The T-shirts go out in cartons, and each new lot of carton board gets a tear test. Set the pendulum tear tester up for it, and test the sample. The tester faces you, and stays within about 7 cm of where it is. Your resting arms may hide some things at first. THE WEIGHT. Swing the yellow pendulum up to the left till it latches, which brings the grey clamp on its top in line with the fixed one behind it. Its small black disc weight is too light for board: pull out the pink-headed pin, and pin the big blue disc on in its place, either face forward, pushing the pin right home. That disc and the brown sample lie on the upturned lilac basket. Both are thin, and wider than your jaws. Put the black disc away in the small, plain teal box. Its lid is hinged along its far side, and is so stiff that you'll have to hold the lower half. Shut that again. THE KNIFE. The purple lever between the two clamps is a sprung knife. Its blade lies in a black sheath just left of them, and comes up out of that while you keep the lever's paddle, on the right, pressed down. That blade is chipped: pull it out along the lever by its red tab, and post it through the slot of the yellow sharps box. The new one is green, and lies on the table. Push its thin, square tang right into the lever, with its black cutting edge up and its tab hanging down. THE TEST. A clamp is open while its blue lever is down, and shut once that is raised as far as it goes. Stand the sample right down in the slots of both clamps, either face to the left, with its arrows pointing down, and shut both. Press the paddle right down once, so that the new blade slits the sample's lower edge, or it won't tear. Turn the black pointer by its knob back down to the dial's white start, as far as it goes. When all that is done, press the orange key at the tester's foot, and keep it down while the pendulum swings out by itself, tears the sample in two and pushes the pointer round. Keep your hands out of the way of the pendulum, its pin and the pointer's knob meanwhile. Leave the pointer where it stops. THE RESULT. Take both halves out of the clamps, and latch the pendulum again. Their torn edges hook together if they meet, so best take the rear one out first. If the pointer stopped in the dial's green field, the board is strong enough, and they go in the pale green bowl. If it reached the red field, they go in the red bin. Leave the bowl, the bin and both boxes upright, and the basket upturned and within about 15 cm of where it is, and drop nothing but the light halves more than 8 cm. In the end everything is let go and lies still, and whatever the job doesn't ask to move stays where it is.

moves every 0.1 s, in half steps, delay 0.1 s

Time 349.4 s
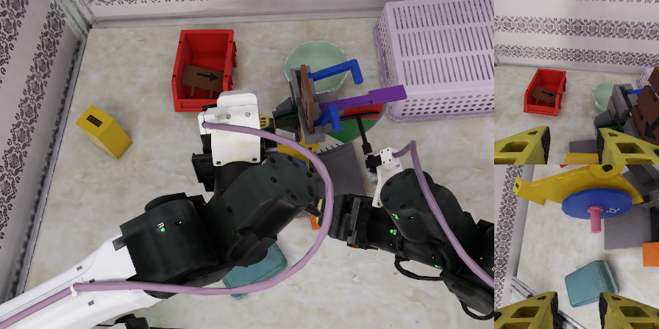C565 R510659300433560545570570511029 L481626319497533595600500503032

R520438497487486509500
R519446513490488507500
R520440533494492506500
R512450531496494506500
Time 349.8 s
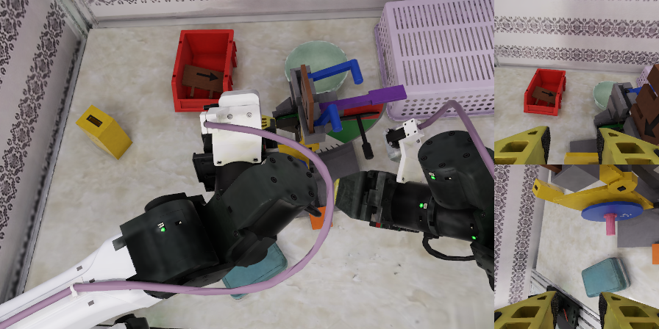C565 R514647303427556540564576512028 L482626319497533594600501502032

R512460531490490505500
R516470529484488501500
R518468535484490501500
R513476521486490501500
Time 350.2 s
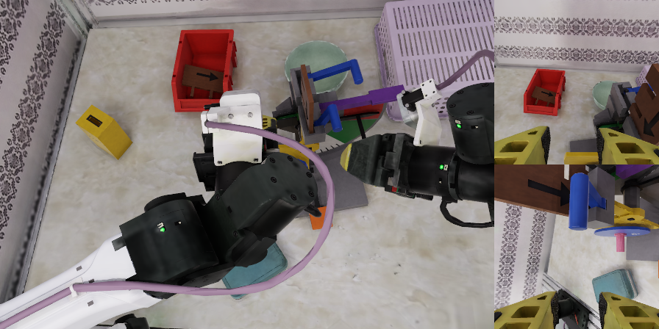C565 R517638311424552539561579512028 L482626319498533594600501502032

R509490513490496499500
R507498516494502496500
R507500522496508496500
R508498526498510496500
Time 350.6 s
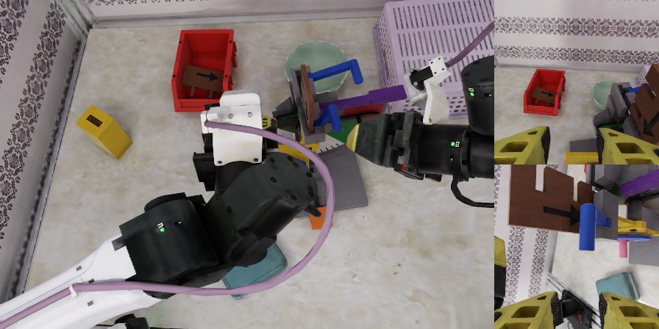C565 R518635314423552537559580513028 L482626319498533594600501502032

R508498528500512496500
R510496531500514496500
R510494535502516496500
R511492539502518498500
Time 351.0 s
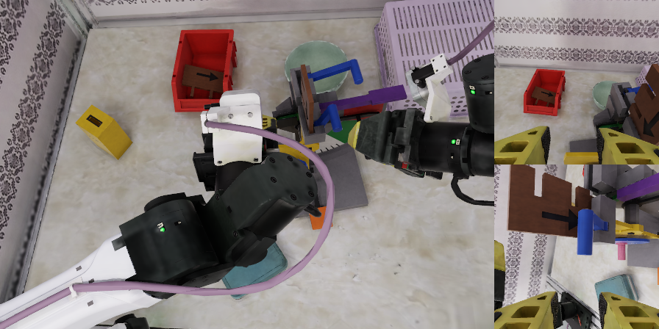C565 R519635315424552539560579512028 L482626319498533594600501502032

R509490540502516498500
R508492534502514498500
R506492530500512500500
R506494526500512500500
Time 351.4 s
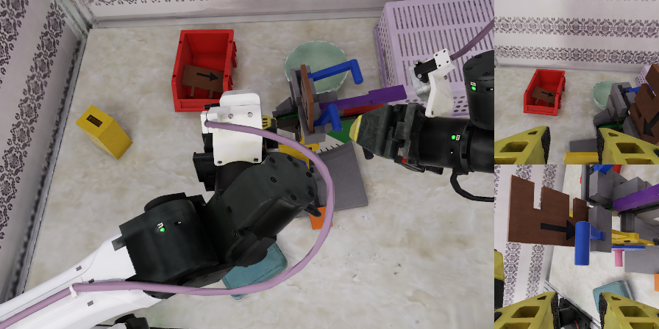C565 R519634317425552542561578512028 L482626319498533594600501502032

R506494524500510500500
R505496522498510500500
R505496522498510498500
R503496518498508498500
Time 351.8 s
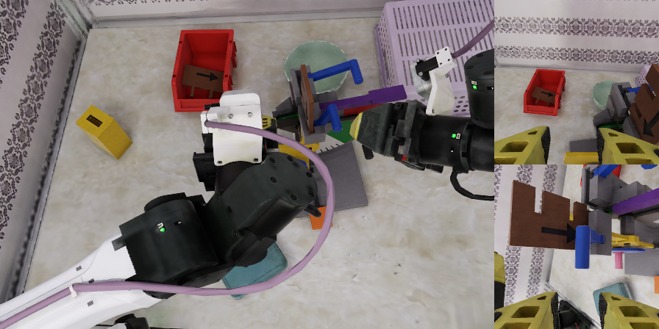C565 R520634318426551543561578511028 L482626319498533594600501502032

R503496512498506500500
R502502504
hold
hold
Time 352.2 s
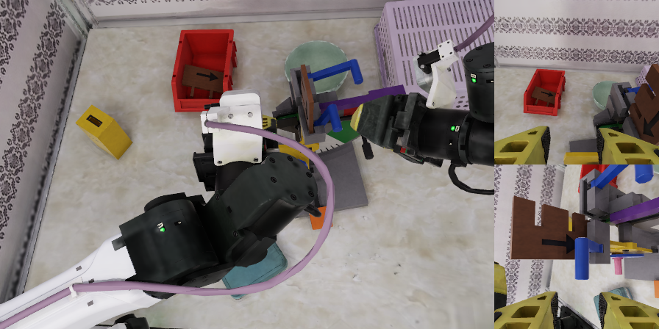C565 R520633320427552545561579509028 L482626319498533594600501502032

hold
R487504517504502502500
R474504534508504503500
R462514539508504503500
